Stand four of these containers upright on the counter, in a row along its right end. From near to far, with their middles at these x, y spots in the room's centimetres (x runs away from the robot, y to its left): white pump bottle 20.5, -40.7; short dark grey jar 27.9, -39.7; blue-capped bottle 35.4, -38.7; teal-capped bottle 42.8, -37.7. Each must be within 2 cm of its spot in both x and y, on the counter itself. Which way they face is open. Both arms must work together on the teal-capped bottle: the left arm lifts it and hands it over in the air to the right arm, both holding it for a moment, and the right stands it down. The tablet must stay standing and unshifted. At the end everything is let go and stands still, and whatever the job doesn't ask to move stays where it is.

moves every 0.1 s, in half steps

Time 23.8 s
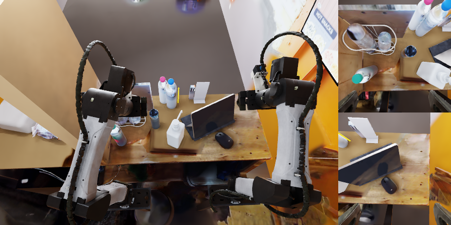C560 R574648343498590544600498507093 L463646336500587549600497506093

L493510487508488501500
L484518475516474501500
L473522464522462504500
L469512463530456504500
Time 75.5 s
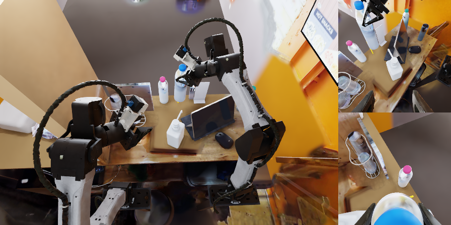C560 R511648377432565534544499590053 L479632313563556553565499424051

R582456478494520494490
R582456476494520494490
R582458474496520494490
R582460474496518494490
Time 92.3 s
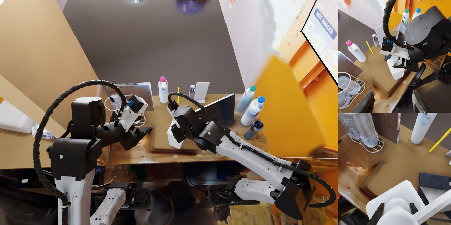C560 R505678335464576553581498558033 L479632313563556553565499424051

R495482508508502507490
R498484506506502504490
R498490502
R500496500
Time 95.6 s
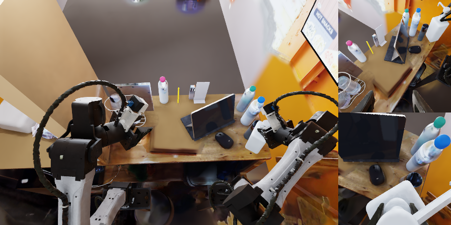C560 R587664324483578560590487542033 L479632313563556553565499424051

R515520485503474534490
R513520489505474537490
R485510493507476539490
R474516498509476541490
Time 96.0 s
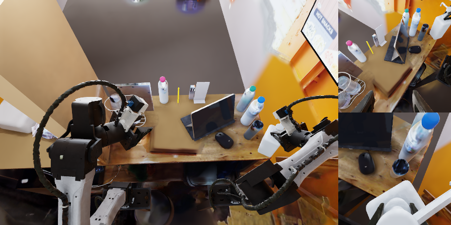C560 R601669322481581556586486549033 L479632313563556553565499424051

R464518499509478543490
R466522499509480545490
R458514499508486547490
R448512500511490545490
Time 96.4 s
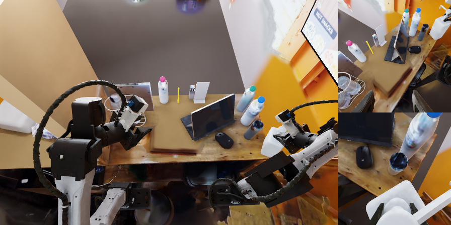C560 R605674321477581554582487555033 L479632313563556553565499424051

R440510501511494545490
R436514501508496547490
R430520500506498551490
R428522498506498553490
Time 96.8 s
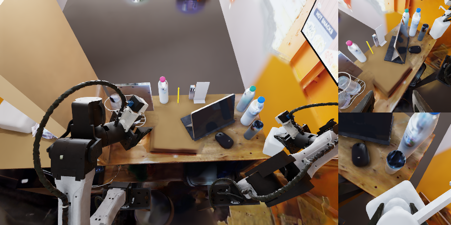C560 R607676322478581554580483557033 L479632313563556553565499424051

R428522498506498553490
R428522498506498553490
R430520498506498551490
R428514498506498551490
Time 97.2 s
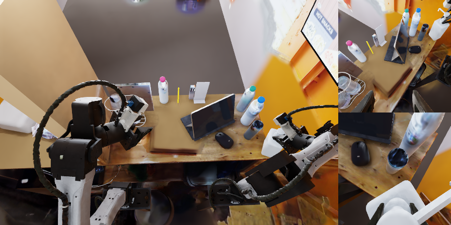C560 R607678322478581554580483557033 L479632313563556553565499424051

R428510498506500553490
R428506498506500553490
R426506496506500553490
R424504496506500555490
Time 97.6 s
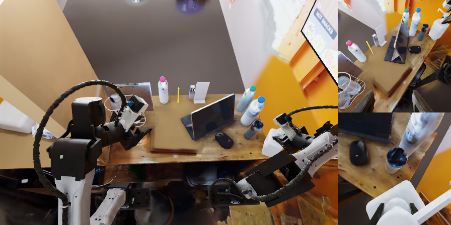C560 R607679322479581554580482557033 L479632313563556553565499424051

R424504496506500555490
R428498496504500550490
R436490499505500544490
R444482500505500537490
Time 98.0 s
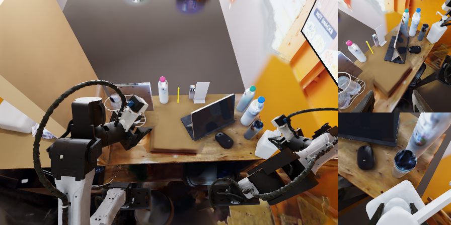C560 R604682322470578555581491558033 L479632313563556553565499424051

R452480500506500531490
R460484499504500524490
R466488497500500520490
R474492496499500516490
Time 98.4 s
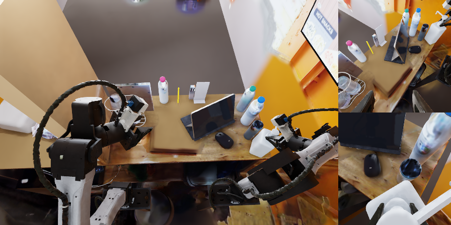C560 R600680322465574557582495558033 L479632313563556553565499424051

R482496495497500512490
R488498495497500508490
R494500498
hold
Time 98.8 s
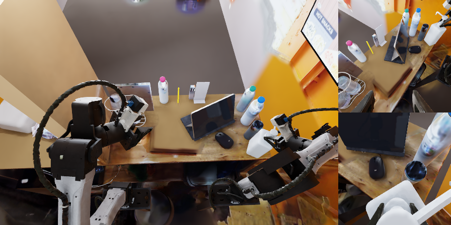C560 R598680322461573556582500558033 L479632313563556553565499424051

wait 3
R500508500
R500514500
R500522500
R504526500
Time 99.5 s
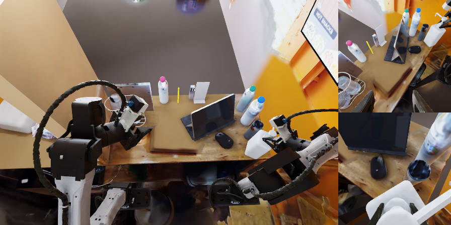C560 R597682321459572556582502558033 L479632313563556553565499424051

R508520503
R510514505
R510508505502500494525
R508508503502500494525
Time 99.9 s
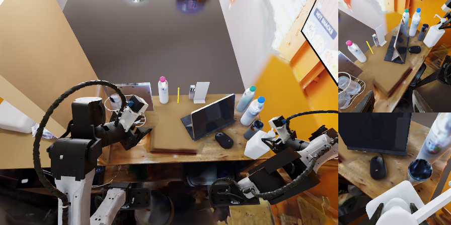C560 R597682322459571557582501557044 L479632313563556553565499424051

R508508503500500494523
R511518493495500492500
R513522489491498489500
R511522489489498489500
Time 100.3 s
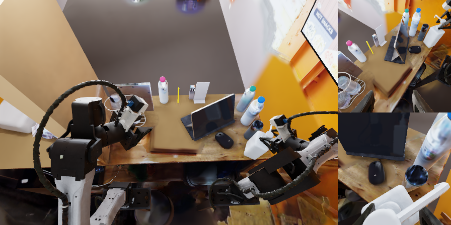C560 R597681323459568560582500557056 L479632313563556553565499424051

R509520487489498491500
R512504479489498493500
R514484473490498495500
R519462467494504498500
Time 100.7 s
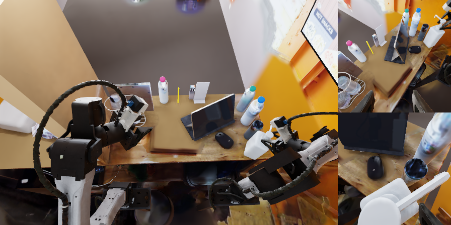C560 R599681321462572558582498557056 L479632313563556553565499424051

R519448465494506500500
R513452465494518500500
R503456466492528501500
R492452473492536503500
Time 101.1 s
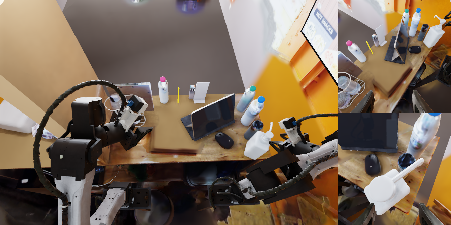C560 R603674316470573561587495548056 L479632313563556553565499424051

R487442481494542506500
R492436501497540510500
R501432518499540512500
R504452520499530512500
